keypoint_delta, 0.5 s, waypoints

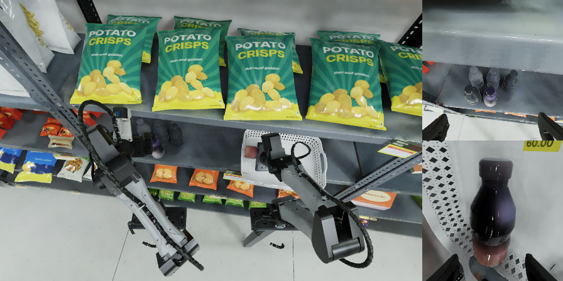R 208 853 428, -9 81 57, -7 57 -82, 71. L -236 606 376, 3 55 84, 100 -2 -2, 93. Camera 928, 0 86 50, 100 0 0

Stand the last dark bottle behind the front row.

R509526562495551454482506432 L500500500500500500500499500
